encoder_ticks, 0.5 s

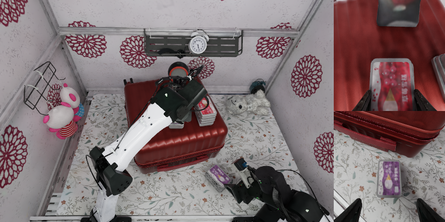R joints 39 22 31 -54 1 2, 138 -194 147, 57 43 -70, 61 -80 0, 80. L joints -48 114 132 -82 -28 -40, 346 34 306, 62 1 -78, -1 -100 -2, 59. Camera -121 77 879, 64 -2 -77, -1 -100 1
2491,2299,2400,1435,2054,2070,80,1505,3341,3548,1118,1735,1588,59

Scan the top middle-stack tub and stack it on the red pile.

2491,2299,2400,1435,2054,2070,80,1499,3238,3430,1429,1667,1940,49
